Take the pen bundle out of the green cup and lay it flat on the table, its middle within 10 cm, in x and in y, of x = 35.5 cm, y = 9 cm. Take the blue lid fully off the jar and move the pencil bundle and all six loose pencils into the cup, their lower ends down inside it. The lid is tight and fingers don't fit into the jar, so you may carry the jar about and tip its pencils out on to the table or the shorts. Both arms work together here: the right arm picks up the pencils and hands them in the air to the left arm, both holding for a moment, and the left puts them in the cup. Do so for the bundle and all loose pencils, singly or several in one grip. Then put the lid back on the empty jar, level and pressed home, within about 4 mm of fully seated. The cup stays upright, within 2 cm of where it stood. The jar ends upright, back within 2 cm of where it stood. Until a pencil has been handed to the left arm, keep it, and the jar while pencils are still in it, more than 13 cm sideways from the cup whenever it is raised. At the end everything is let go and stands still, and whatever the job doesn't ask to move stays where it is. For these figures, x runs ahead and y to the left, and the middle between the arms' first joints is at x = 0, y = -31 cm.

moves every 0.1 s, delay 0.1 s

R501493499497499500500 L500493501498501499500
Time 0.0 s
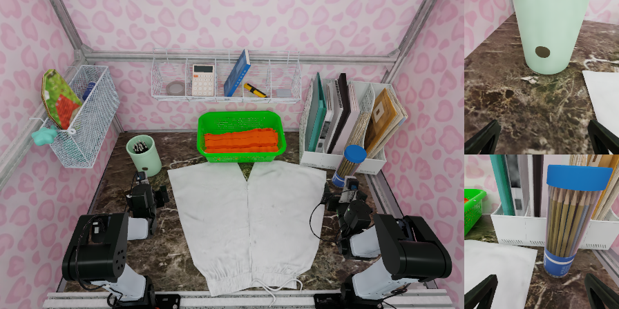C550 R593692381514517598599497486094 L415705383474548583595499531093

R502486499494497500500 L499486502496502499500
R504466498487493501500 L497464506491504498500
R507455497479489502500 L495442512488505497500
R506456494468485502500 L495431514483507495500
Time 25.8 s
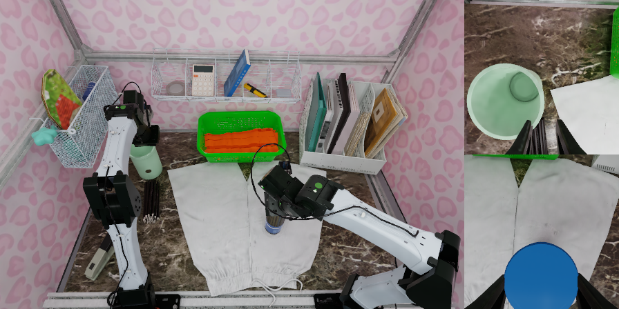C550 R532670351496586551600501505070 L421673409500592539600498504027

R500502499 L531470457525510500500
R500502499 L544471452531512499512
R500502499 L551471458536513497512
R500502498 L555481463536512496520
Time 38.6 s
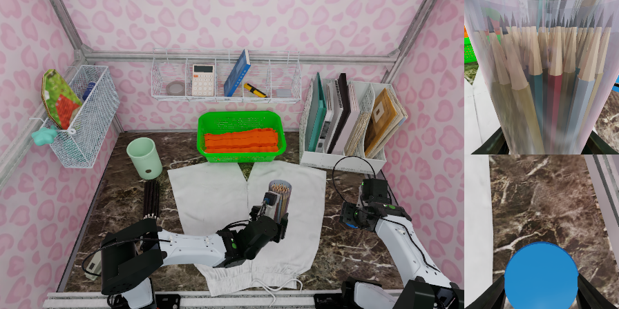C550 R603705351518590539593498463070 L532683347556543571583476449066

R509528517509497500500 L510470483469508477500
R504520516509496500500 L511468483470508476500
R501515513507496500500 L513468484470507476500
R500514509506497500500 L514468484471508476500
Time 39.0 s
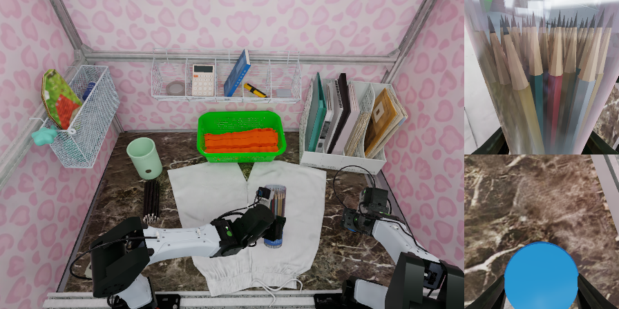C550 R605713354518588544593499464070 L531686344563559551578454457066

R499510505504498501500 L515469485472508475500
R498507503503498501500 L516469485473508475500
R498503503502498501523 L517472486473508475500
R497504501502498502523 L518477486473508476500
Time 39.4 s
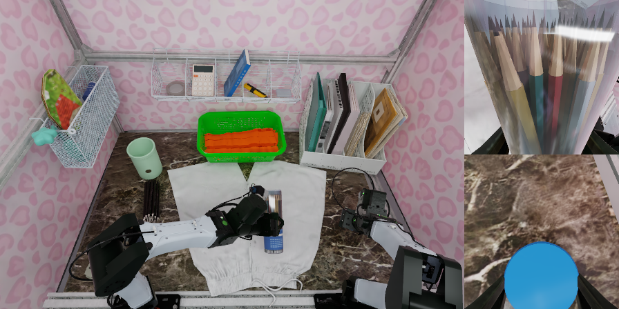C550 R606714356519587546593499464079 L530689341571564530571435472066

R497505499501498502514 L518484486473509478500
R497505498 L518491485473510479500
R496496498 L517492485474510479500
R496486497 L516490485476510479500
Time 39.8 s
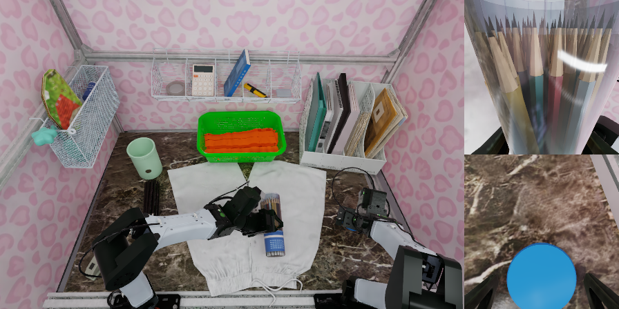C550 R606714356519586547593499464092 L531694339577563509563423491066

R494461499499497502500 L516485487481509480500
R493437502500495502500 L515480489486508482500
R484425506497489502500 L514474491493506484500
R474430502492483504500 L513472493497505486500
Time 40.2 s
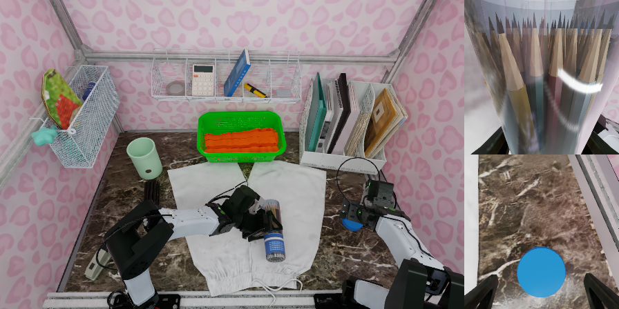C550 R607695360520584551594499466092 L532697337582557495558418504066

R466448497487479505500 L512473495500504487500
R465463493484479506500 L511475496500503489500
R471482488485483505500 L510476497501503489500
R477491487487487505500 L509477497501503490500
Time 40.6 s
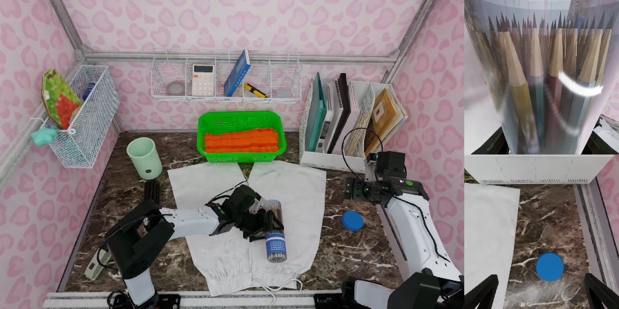C550 R599675365510587549599498483092 L532696337583556494556417504066

R485500487490491504500 L509477497501503490500
R489503490493494504500 L509477497501503490500
R491505493496495503500 L509477497501503490500
R492504496498496503500 L509477497501503490500
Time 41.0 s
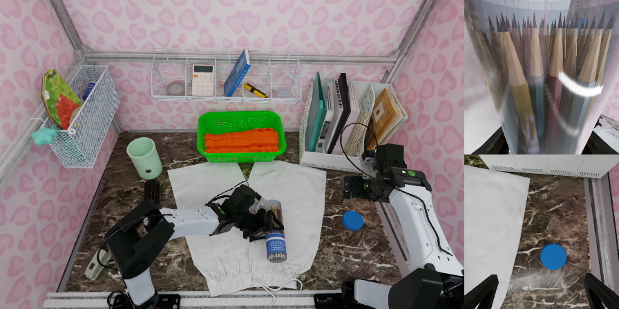C550 R597675362507590543599498487092 L532696337583555494556417504066

R493503498499496503500 L509477497501503490500
R493502498499497503500 L508479498501502491500
R493502498499497503500 L506482499502501492500
R493502498499497503500 L504485499502501494500
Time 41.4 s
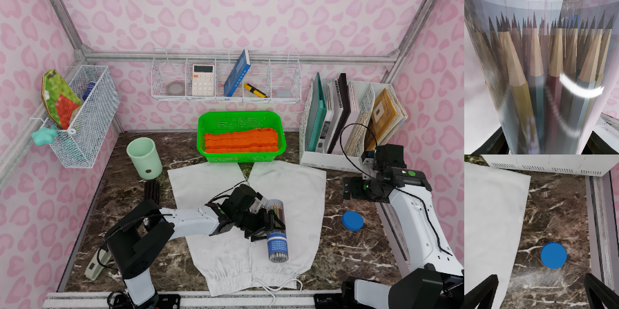C550 R597675362507590543599498488092 L534694336586551492551414504066

R493502498499497503500 L503487500502501496500
R493502499499497503500 L503487500502501496500
R493502499499497503500 L503487501503500496500
R493502499499497503500 L503488501503500497500
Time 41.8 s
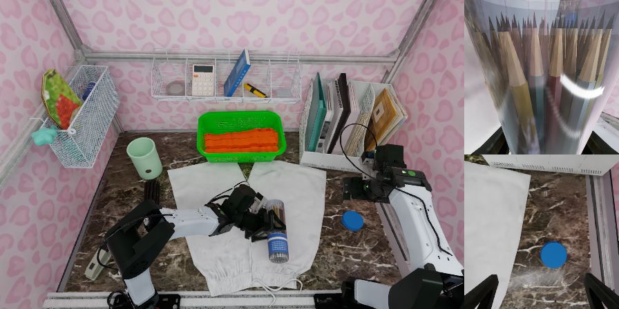C550 R597675361507590542599498488092 L534694336586550491551414505066

R493502499499497503500 L503488501503500497500
R493502499499497503500 L503488501503500497500
R494502499499497502500 L503488501503500497500
R496501500 L503488501503500497500
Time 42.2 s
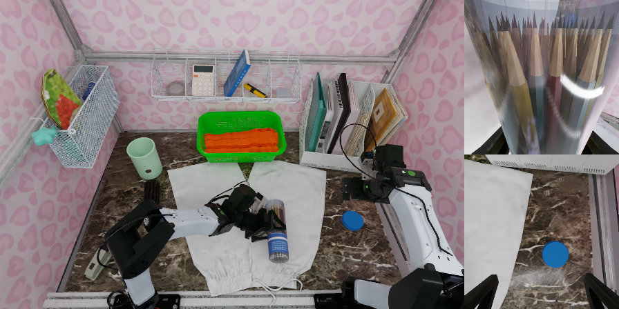C550 R596675361505591542599500489092 L534694336586550491551414505066

L503488501503500497500
L502489502503500497500
L502490502502500497500
L501493502
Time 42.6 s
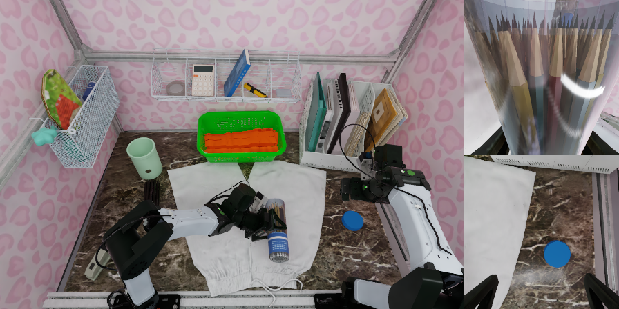C550 R595676361504591541600500490092 L534692336587549492549413503066

L501496501
L501497500
L501497500
L501497500
L501497500
L501497500
L501497502496500500500
L501497504491500500500
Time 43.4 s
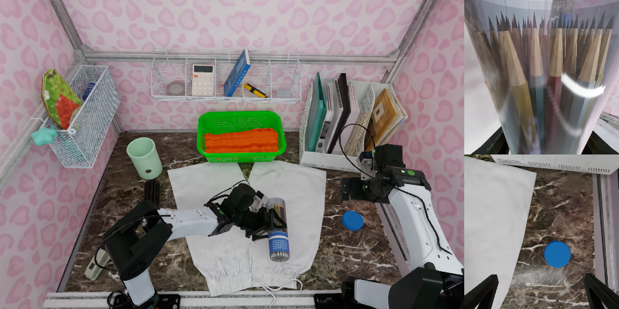C550 R595676361504591542600500491092 L534691336587548492549413503066

L502497508483500501500
L502499512476500502500
L501504511474500503500
L499512506473501505500
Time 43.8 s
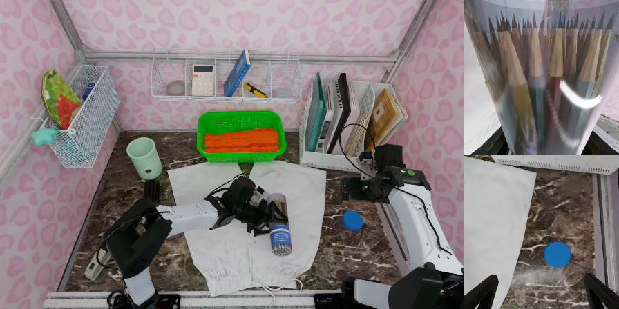C550 R595676361504591542600500491092 L536686341589543487545412515066

L497515500476501506500
L498513498480502506500
L499510499483502505500
L499508501485501504500
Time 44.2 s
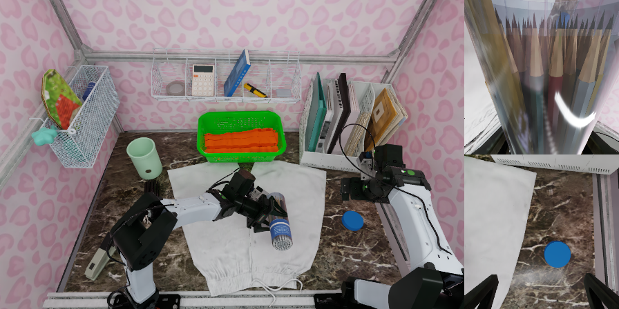C550 R595676361504591542600500491092 L535686341588543480547417529066

L498509502485501504500
L498511502485501505500
L498511503485501505500
L499511502485501505500
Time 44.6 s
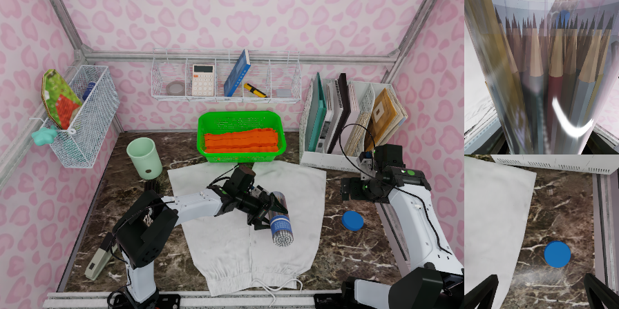C550 R595676361504591542600500491092 L536684343588541476547419535066

L498511502485501505500
L498511502485501505500
L498511502485501505500
L498510502485501505500
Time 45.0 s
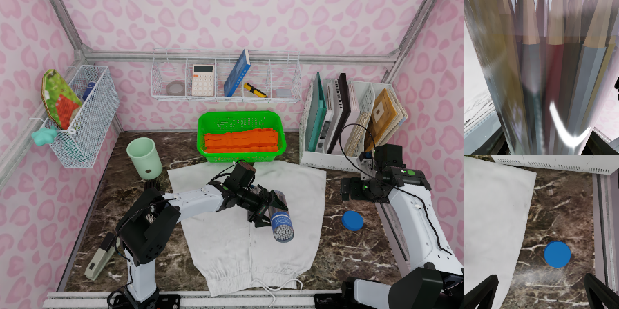C550 R595676361504591542600500491092 L536683344588539473547422542066

L498510503484502505500
L498509504484501504500
L497509505484501504500
L497509505484501505500
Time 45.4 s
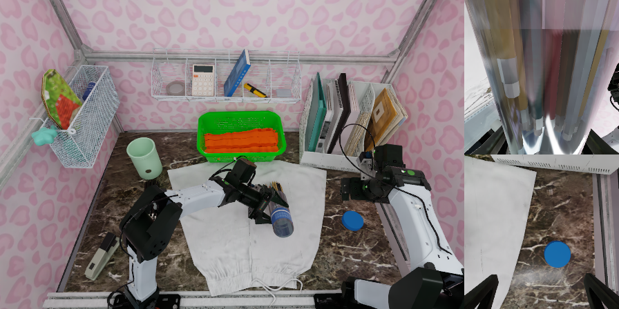C550 R595676361504591542600500491092 L536681346588536469547426548067

L497510505483501506500
L497514504482501507500
L496516503481501508500
L496516503481501508500
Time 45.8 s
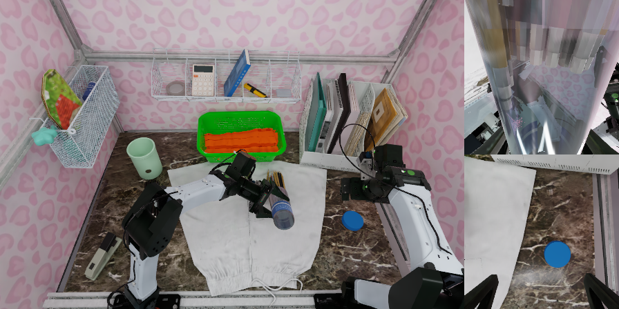C550 R595676361504591542600500491092 L537677349588533466547429553066

L495517503481501508500
L495519502481501508500
L495522499483501508500
L495524497485500508500
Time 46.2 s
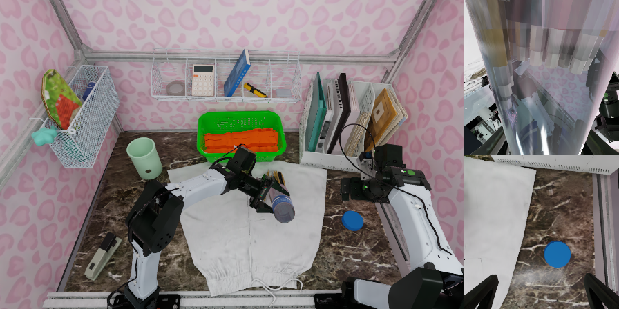C550 R595676361504591542600500491092 L537674351588530464547432557066

L495526496486500508500
L495526495486500508500
L495526495486500508500
L495527495487500508500
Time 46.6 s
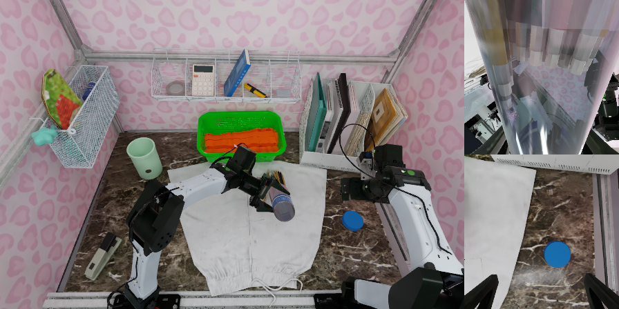C550 R595676361504591542600500491092 L537674351588530464547433557066

L495527495487501509500
L495527495487501509500
L495527495487501509500
L495528495487500508500
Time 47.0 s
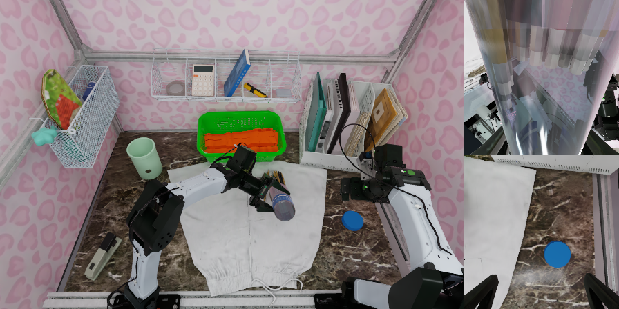C550 R595676361504591542600500491092 L537673352588530464547433558066

L495528495487500508500
L495528495487501508500
L494528495488501508500
L494528495488501508500
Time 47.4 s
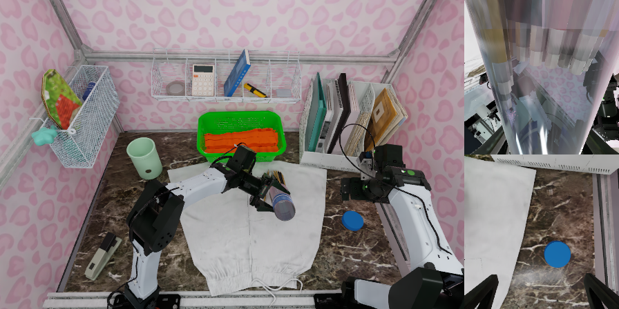C550 R595676361504591542600500491092 L537673352588530464547433558066

L494528495487501508500
L494528495487501508500
L495528495487501508500
L495528495487501508500
L495528495488501508500
L495528495488501509500
L495528495488500508500
L495528495488500508500
L495528495488500508500
L495528495488501508500
L495529495488501508500
L494528488490500508500
L494528481492500508500
L493528472495500508500
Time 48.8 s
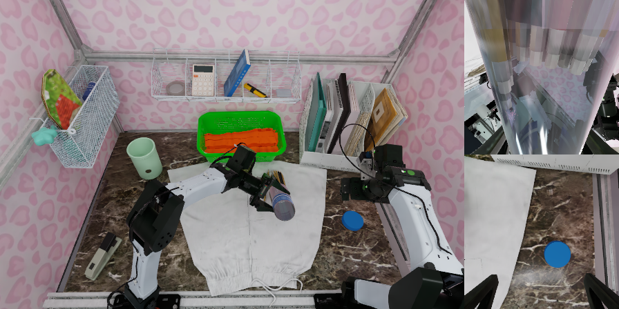C550 R595676361504591542600500491092 L537674351588529464546432557066

L492525466498499509500
L493522462499499509500
L494519463500499509500
L495515467501498508500
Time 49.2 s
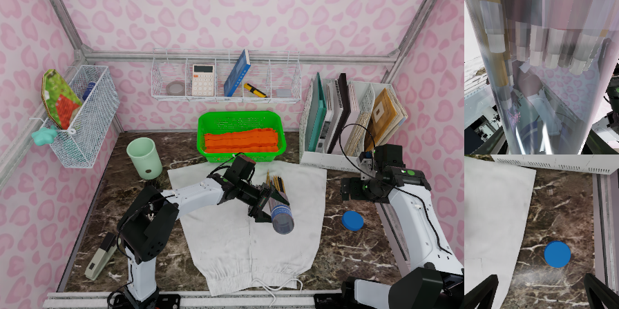C550 R595676361504591542600500491092 L536676340587532464548430553066

L495512469502497507500
L495510470503497506500
L495508472504496505500
L496509473504496505500
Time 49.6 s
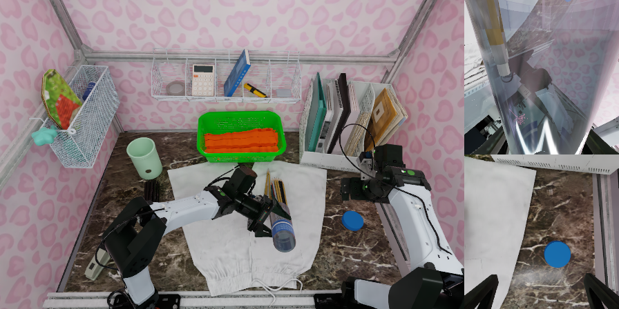C550 R595676361504591542600500491092 L535673329587534465548427548066

L495513472503496507500
L495515472502495508500
L495515473502495509500
L494516473501494509500
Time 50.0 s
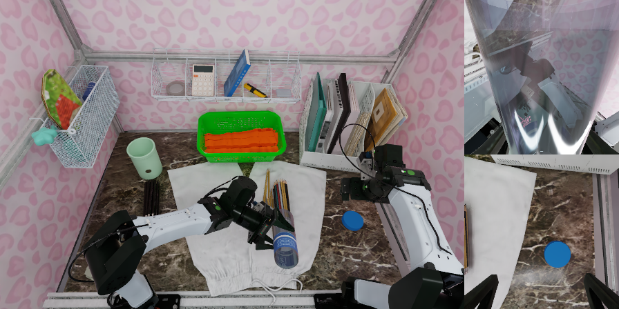C550 R595676361504591542600500491092 L534669318588534467546422543066

L495516475501494509500
L494518475500494510500
L495518477500494510500
L494515478505494510500
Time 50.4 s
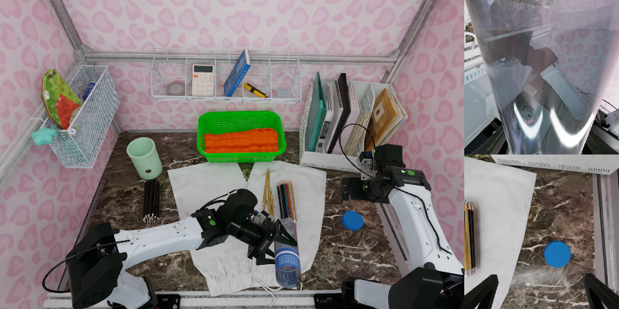C550 R595676361504591542600500491092 L534665307588534468545420539066

L494513479511493510500
L492510485521491511500
L490512492530490513500
L484521511536485519500
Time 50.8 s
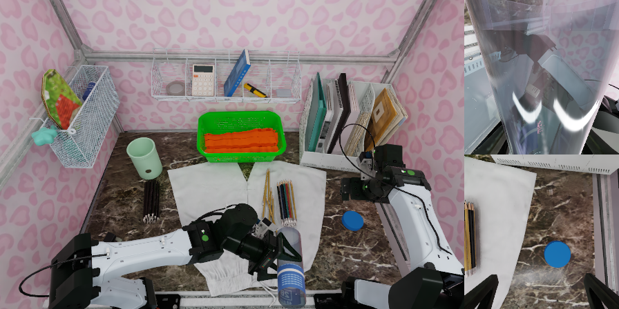C550 R595676361504591542600500491092 L533659297589537475543413526066

L479526526540481524500
L473532538542476529500
L468537543543474532500
L463540545543474534500
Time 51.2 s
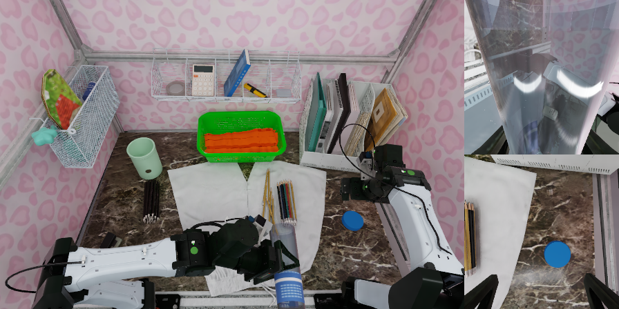C550 R595676361504591542600500491092 L530658299586551504551414501066

L459539548544473534500
L457536548546474533500
L456533547548475533500
L454534546549475533500
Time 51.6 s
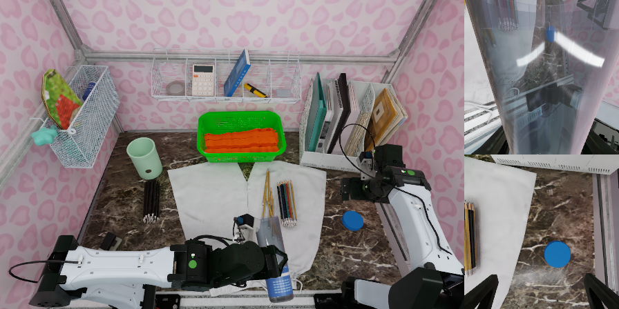C550 R595676361504591542600500491092 L523662307571557541568428484066

L451540545550475535500
L448542543551476535500
L449535541552477533500
L452527537551479530500
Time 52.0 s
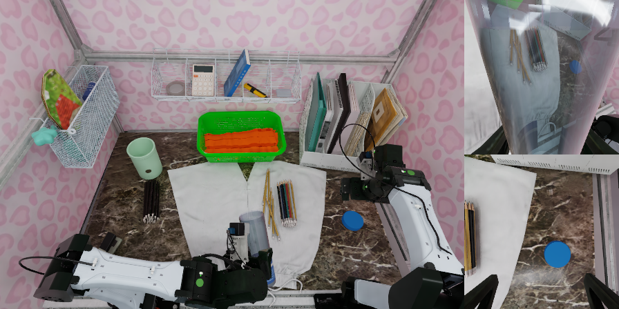C550 R595676361504591542600500491092 L512674316548547574585455473066

L455520533550480528500
L461513527545482525500
L465508522540483522500
L473501516531486517500
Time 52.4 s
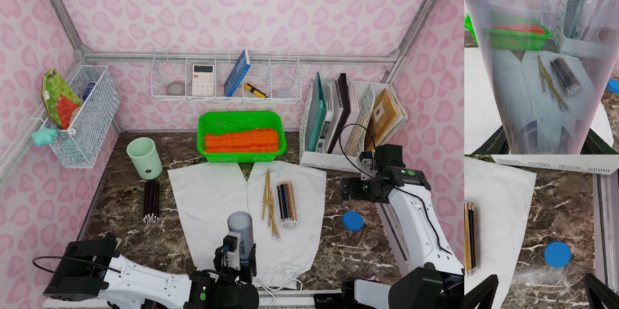C550 R595676361504591542600500491092 L503682324533520592594484470066

L478497512523487514500
L482494508515489510500
L484496506509490508500
L484500505505491508500
